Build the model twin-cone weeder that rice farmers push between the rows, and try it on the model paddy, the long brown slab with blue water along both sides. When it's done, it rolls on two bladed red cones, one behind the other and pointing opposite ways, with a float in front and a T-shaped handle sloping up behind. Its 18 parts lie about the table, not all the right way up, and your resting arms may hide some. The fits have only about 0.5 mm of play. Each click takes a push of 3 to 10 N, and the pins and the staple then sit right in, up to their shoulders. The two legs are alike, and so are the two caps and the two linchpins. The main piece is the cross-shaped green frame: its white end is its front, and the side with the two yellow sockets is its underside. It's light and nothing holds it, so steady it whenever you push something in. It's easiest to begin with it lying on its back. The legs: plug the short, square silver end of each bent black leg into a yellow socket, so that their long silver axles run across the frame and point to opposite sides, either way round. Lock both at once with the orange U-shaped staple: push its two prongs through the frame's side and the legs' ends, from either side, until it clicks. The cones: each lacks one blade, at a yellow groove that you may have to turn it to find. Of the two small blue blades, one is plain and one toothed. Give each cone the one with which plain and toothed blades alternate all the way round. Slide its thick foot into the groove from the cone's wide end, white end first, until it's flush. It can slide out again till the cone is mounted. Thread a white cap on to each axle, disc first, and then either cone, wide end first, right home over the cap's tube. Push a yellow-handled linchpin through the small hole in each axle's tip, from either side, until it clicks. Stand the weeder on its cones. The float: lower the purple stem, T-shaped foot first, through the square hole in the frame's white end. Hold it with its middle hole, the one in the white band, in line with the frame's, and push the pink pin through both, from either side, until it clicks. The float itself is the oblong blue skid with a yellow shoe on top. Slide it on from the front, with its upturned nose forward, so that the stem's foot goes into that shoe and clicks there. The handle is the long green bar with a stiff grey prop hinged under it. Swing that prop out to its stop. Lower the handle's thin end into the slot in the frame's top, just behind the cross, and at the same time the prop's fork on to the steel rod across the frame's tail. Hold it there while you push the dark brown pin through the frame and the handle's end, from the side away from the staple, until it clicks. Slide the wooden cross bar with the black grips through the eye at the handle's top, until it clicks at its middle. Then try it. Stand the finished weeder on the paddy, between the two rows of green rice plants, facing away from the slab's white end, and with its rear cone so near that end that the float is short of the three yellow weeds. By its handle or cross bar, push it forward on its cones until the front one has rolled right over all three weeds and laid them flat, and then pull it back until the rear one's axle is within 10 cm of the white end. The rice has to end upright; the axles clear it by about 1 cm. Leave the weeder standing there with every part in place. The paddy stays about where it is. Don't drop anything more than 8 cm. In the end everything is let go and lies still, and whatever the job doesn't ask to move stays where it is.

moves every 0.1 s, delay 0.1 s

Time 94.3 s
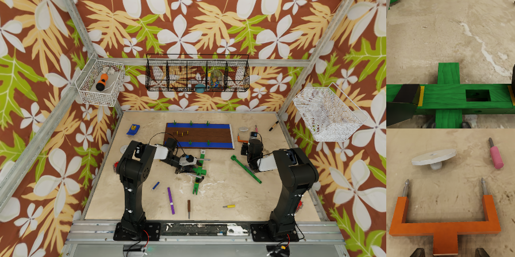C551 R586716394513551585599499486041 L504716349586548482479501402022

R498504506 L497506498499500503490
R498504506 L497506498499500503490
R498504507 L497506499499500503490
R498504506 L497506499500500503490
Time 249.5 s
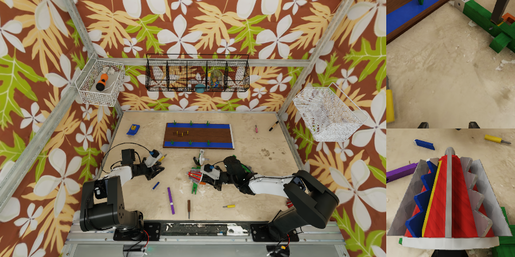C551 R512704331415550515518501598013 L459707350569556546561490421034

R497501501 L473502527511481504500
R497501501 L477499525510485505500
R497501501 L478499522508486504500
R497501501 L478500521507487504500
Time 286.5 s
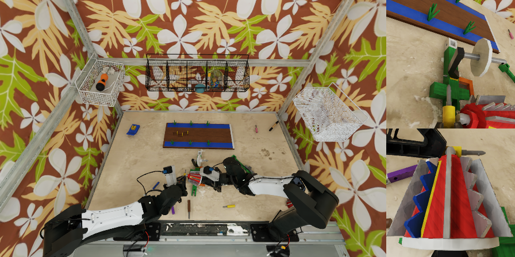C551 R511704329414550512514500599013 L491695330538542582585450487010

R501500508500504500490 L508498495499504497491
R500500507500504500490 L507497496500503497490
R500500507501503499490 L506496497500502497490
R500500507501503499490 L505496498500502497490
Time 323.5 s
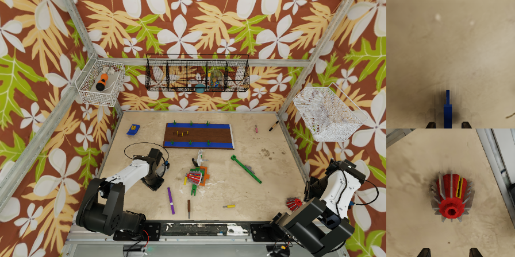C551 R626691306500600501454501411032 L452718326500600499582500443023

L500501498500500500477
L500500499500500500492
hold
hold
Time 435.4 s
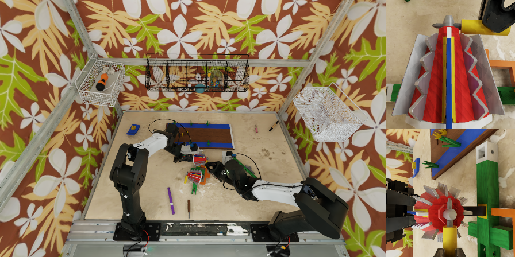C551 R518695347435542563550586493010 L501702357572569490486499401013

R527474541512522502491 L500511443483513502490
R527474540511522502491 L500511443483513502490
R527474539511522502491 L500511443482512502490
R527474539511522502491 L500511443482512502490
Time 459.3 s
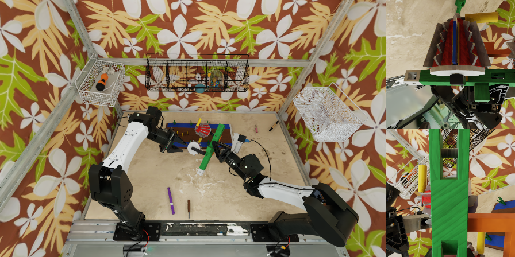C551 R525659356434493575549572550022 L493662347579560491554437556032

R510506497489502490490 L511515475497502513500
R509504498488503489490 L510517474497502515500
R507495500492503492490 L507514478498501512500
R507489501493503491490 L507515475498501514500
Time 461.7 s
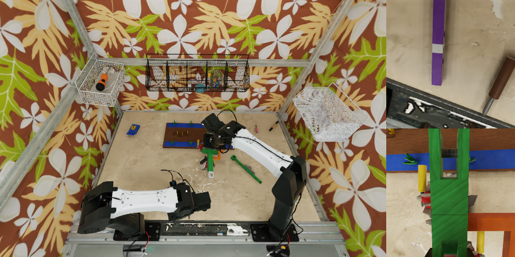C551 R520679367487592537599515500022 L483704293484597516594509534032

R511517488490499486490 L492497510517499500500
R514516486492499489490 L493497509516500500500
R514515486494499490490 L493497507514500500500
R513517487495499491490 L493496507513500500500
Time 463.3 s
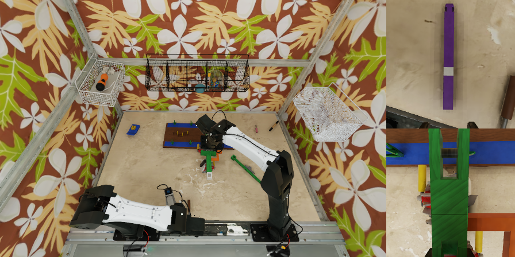C551 R520686366492595531600508499022 L479706294486589544595500530032

R511505489496500493490 L497495505504500500500
R511505489496500493490 L497495505504500500500
R511505489496500493490 L497495505504500500500
R510505489496500493490 L497495504504500500500
R509505490497500494490 L497495505504500500500
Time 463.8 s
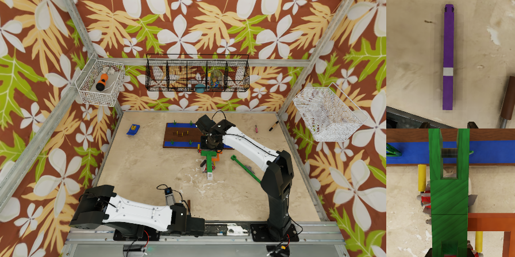C551 R521686365495595531600506500022 L479706294486589544595500530032

R507504493497500496490 L497495504504500500500
R506503495498500497490 L497495504504500500500
R506503496498500498490 L497495505504500500500
R506503496498500497490 L497495505504501500500
R506503496498500498490 L497495505504501500500
R505503496498500498490 L497495504504501500500
R505503496498500498490 L497495505504501500500
R505502496498500498490 L497495505504501500500
R505502496498500498490 L497495505504501500500
R505502496498500498490 L497496504504500500500
R505502496498500498490 L497496504504501500500
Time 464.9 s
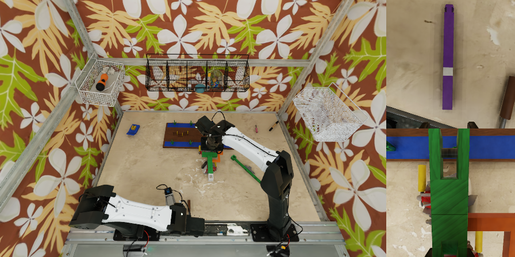C551 R522686365496595530600504500022 L479705294486589544595499530032

R505502496498500498490 L497496504504501501500
R505502496 L497496503503500501500
R504502497 L497496503
R503502498 L497497503
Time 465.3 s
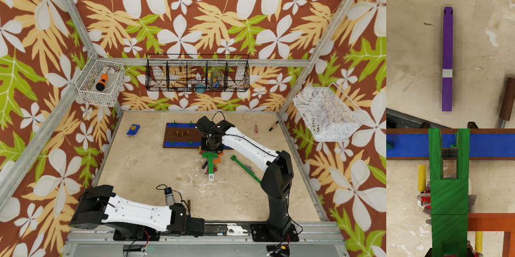C551 R522687364497596529600503500022 L479705295487588545595499530032

R503501499 L497497503
R502501499 L497497503
R502501499 L497497503
R502501499 L497497503
R502501499 L497497502
R502501499 L497497502
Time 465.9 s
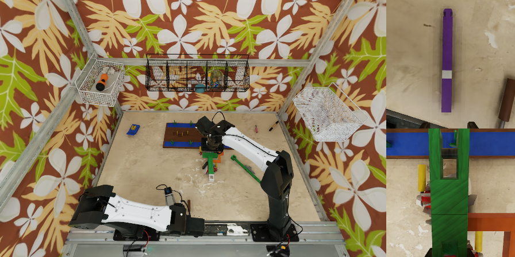C551 R523687364497596529600503500022 L479705295486588546595499530032

R502500499 L498498501
R502500499 L499498500
L499498500
hold
R502503500
R501505500500500499490
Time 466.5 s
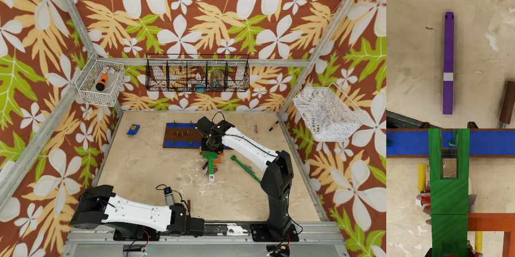C551 R523687364498596528600502500022 L478705295486587547595499530032

R501506501
R499505503500499499490
R498506503
R498507504
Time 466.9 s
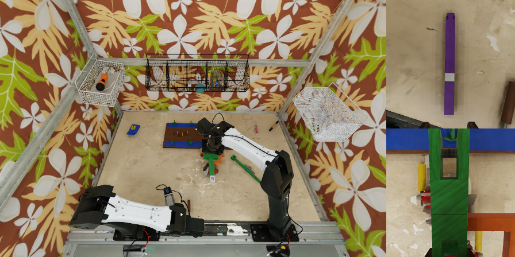C551 R524689363499596527600501500022 L478705295485587547595500530032

R498510504
R498512504
R498510504
R497509505
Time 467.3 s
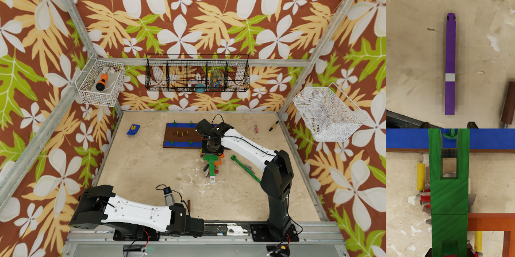C551 R524692362500596526600500500022 L478705295485587547595500530032

R497509505
R497510505
R497511505
R497511505
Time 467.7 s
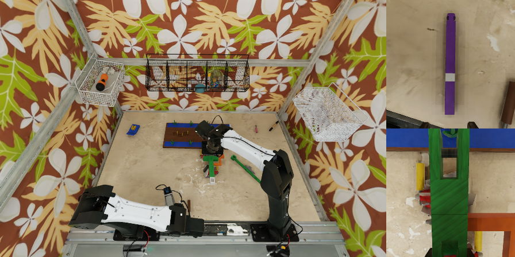C551 R524693363500596527600500500022 L478704295485587547595500530032

R497513504
R498513503
R500500500
R500500500500500500490
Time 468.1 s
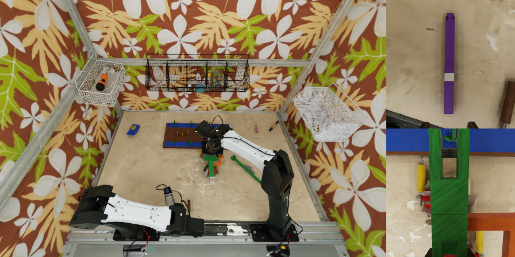C551 R524693364499596529600501500022 L478704295486587547595499530032

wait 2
R500501500500500500520 L500507501
R500500500500500500520 L499515503
R500501500500500500518 L499522504
L497527505
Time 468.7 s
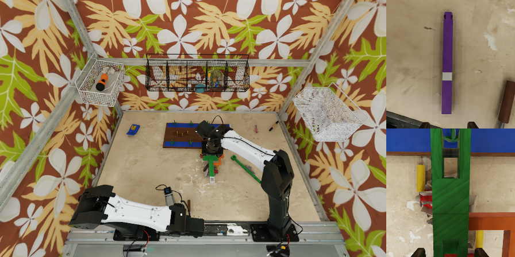C551 R524693364499596529600501500041 L478706295487587547595498530032

L498528505
L499528506500502500500
R500488495 L500522504
R500475491 L500515503
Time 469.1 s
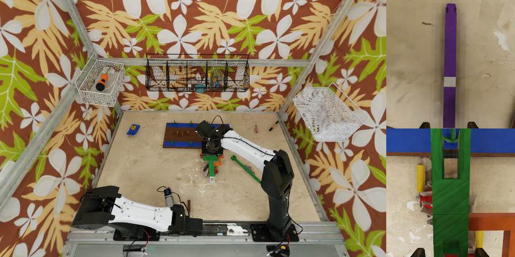C551 R524693364499596529600501500041 L478713296487587547595498530032

R501463488 L501509502
R502455486 L498507502
R517467495502501502500 L496507502
R531483505503502503500 L495507502500500503500
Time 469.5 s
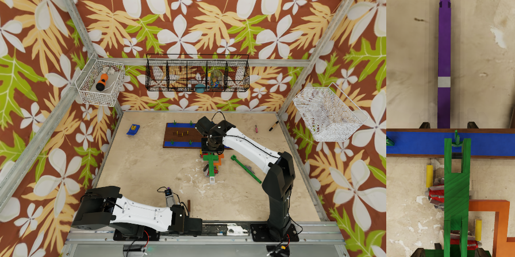C551 R524681362496595532600504502041 L479713296489587547596496529032

R529497505 L495507502500500503500
R531506515503502502500 L495507502500500503500
R526509520505501504500 L495507502500500503500
R520509517504500504500 L495507502500500503500
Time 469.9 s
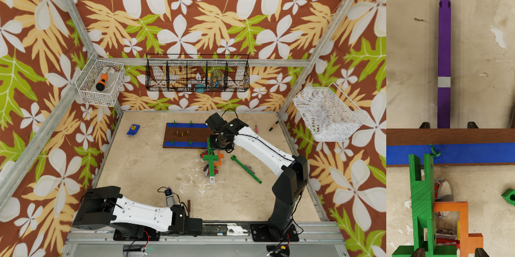C551 R534681365497594535600504498041 L479714297489587547595496529032

R522506521507500505500 L495506502
R523504525509499506500 L496505502
R519505519507498506500 L496505502
R521505523508499506491 L495505501
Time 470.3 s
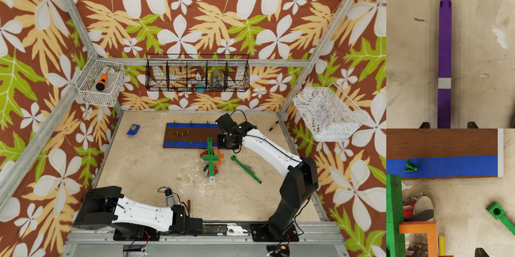C551 R545684370497591540600506495041 L479714297488587547595497530032

R521506525510498506491 L495505501
R516506520508498505495 L495504501
R521506523509498505500 L496504501
R521505527511498505500 L496504501
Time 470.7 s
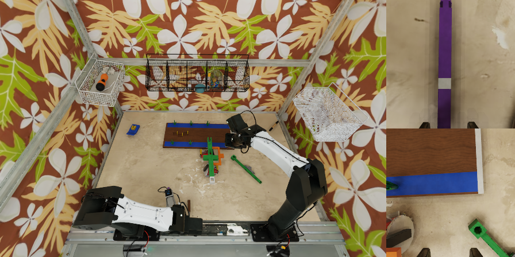C551 R553686376495588547599509495032 L479714297488587547595497530032

R518505522509498504500 L496504501
R521505524510499504500 L496504501
R522505527512498504500 L496504501
R518504523511498503500 L496504501
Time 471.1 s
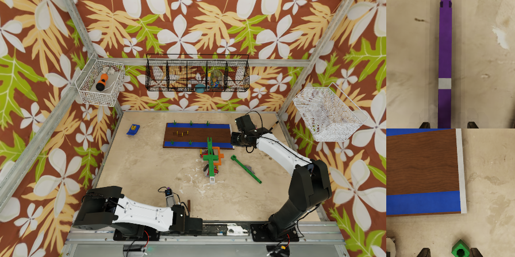C551 R561690381494584554599510494032 L478714297488587547596498529032

R522505525511499502500 L497503501
R522504528513498502500 L499502501
R519504524511498502500
R524507525512499501500
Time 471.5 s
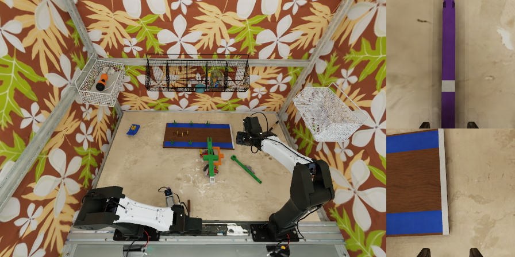C551 R571692387497579561599510492032 L478715297487587547596499529032

R524508528513499500500
R519510524511498501500
R523513526511499500500
R524517528511499499500
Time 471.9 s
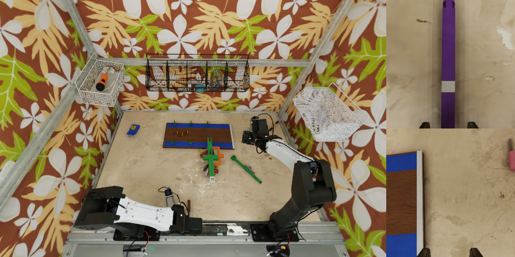C551 R580693393499572569599510491032 L478715297487587547596499529032

R521519525509499499500
R524520525509499498500
R525518527511499497500
R522516525510499498500
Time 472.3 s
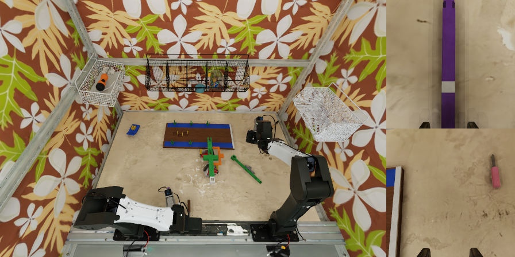C551 R590698400504565576599506489032 L478715297487587547596499529032

R524519525510499497500
R523518524510499497500
R523518523510499497500
R520518520509499497500
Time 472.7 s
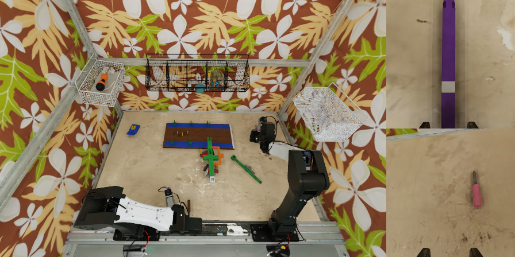C551 R597702405509560580599503487032 L478715297487587547596499529032

R516516517508499497500
R511514514507498498500
R509513512505498499500
R508513510504498499500
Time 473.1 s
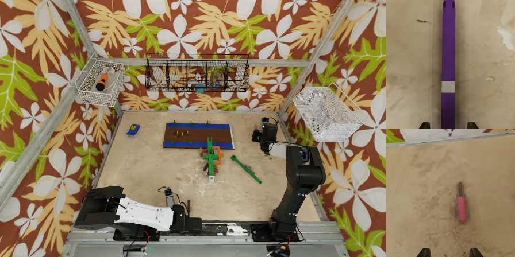C551 R602704409511554583599501486032 L478715297487587547596499529032

R507514508503499499500
R507513508503498500500
R507513508503499500500
R508514508503499500500
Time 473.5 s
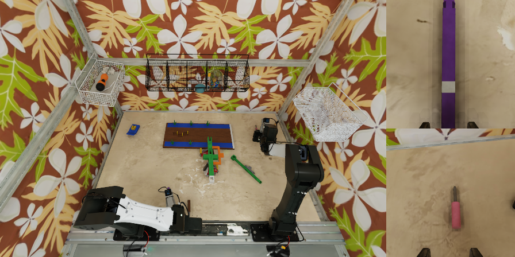C551 R604706410513552585599499485032 L478715297487587547596499529032

R505513507
R503511506
R501508505
R501507504
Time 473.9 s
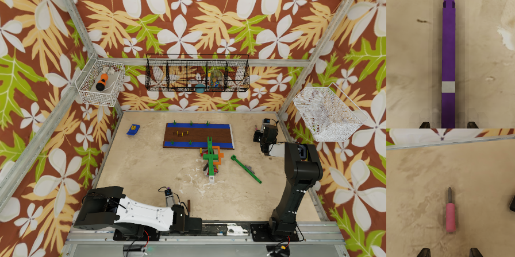C551 R605707411513551585599499485032 L478715297487587547596499529032

R501508504
R501509504
R501509504
R501509504
R501509504
R501509504
R500508503
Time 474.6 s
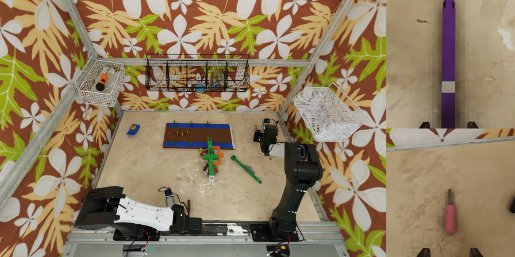C551 R606709411513551585599499485032 L478715297487587547596499529032

R499503503
R498498503
R499497502
R499497502
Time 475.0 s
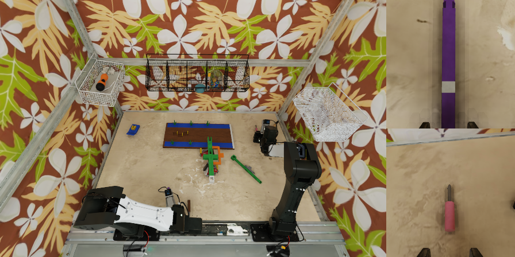C551 R606710412512551585599500486032 L478715297487587547596499529032

R499498502
R499498501
R499498502
R499498501
R499498501
R499498501
R499498501
R499498501
R499498501
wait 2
R500501503
R501502506
R501505508
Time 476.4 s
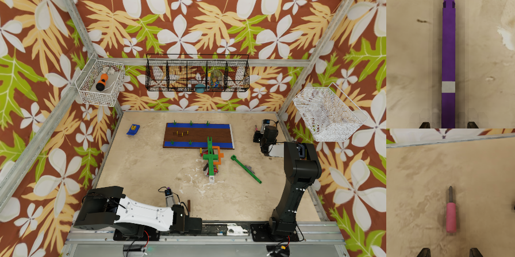C551 R605709412512550586599500487032 L478715297487587547596499529032

R502506508
R502507507
R502507507
R502506508
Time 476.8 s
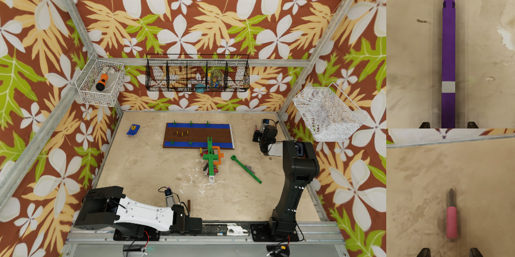C551 R606711414511550586599500487032 L478715297487587547596499529032

R502506508
R502506508
R502507508
R503507508
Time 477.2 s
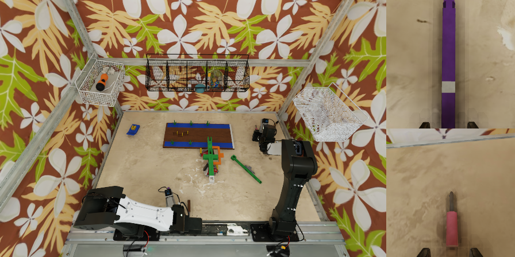C551 R606713417511550586599500487032 L478715297487587547596499529032

R503507507
R503507507
R502507507
R502508507
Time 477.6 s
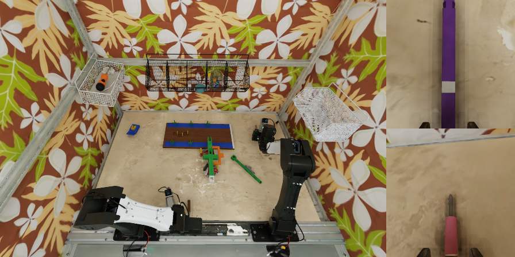C551 R606714419511550586599500487032 L478715297487587547596499529032

R502508507
R502508507
R502506506
R502506506
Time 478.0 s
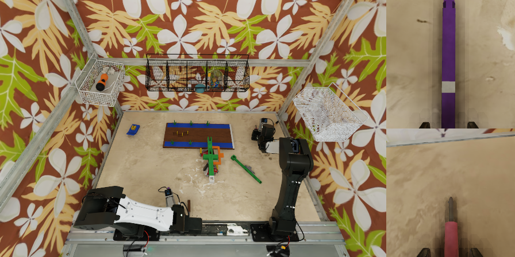C551 R607716421511550586599500487032 L478715297487587547596499529032

R502507506
R502507505
R502508504
R501509504
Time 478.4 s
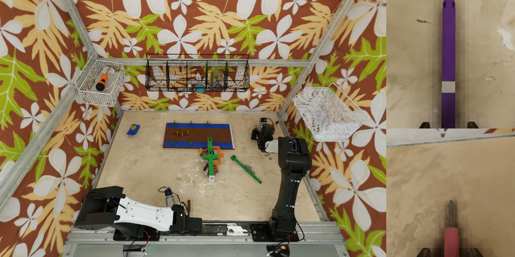C551 R607718422511550586599500487032 L478715297487587547596499529032

R501509504
R501510503
R501509501
R501509499
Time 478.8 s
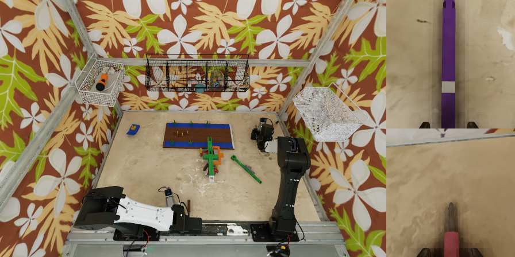C551 R607718424511549587599500487032 L478715297487587547596499529032

R501509498
R501509498
R501510498
R501509498
R501509498
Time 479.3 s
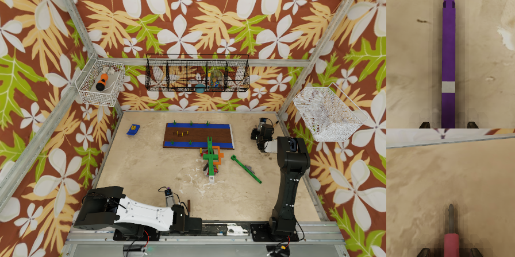C551 R607718424511548587599500487032 L478715297487587547596499529032

R501509498497499500500
R501509498497499500500
R501509497497500500500
R500509497497500500500
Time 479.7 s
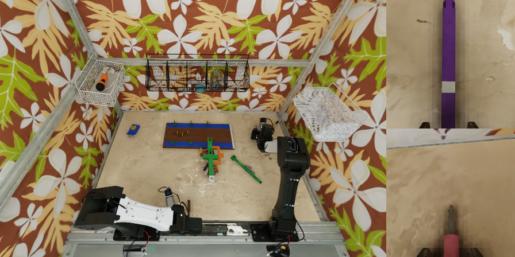C551 R607718424511548587599500488032 L478715297487587547596499529032

R500509497497500500500
R501509497497500500500
R501509497497500500500
R500509497497500500500
R500510497497500500500
R500509497497501500500
R501509497497501500500
R501509497497501500500
R501509497497500500500
R500509497497500500500
R501510497497501500500
R500509497497501500500
R501509497497501500500
R501510497497501500500
R500509497497501500500 L500502500
R501509497497501500500 L500506500
R501509497497501500500 L500506500
R500509497497501500500 L501508500
R500510497497501500500 L502508500
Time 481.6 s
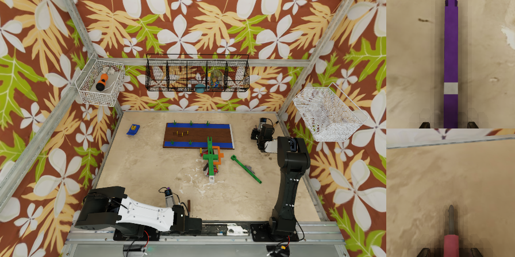C551 R607718424511548587599500488032 L477717297486587547596500529032

R501509497497501500500 L502507500
R501509497497501500500 L502507500
R501509497497501500500 L503508500
R500509497497501500500 L502509500
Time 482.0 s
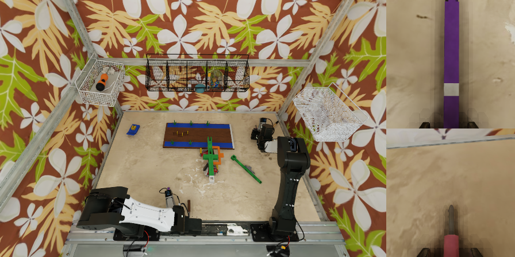C551 R607718424511548587599500488032 L477719297486587547596500529032

R500509497497501500500 L502509500
R500509497497500500500 L500500500500500500500
R500509497497500500500 L500500500
R500509497497500500500
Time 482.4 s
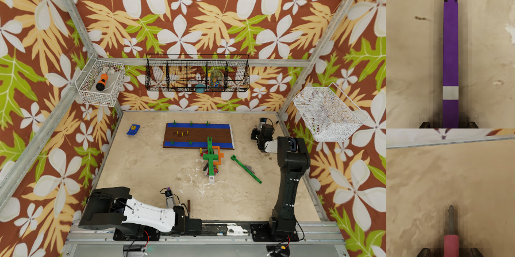C551 R607718424511548587599500488032 L477719298486586549596500529032

R500509497497501500500
R501509497497501500500
R501509497497501500500
R500505498498500500468 L500500499500500500468
